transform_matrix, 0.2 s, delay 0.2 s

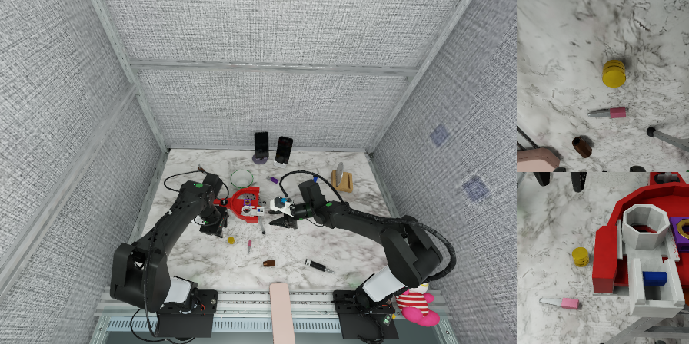R 264 12 131, 1 88 -48, 100 -1 0, 38. L 211 195 134, -8 -27 -96, 97 -25 -1, 37. Camera -100 82 882, 62 -2 -79, 0 -100 2
right matrix: 0.001 1.000 0.011 0.264 0.482 -0.010 0.876 0.012 0.876 0.005 -0.482 0.131; gripper: 0.038
left matrix: 0.243 0.967 -0.076 0.211 0.930 -0.254 -0.265 0.195 -0.276 -0.006 -0.961 0.134; gripper: 0.037

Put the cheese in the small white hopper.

right matrix: -0.001 1.000 0.012 0.264 0.481 -0.010 0.876 0.013 0.877 0.006 -0.481 0.131; gripper: 0.039
left matrix: 0.258 0.965 -0.055 0.222 0.942 -0.264 -0.206 0.187 -0.213 0.001 -0.977 0.104
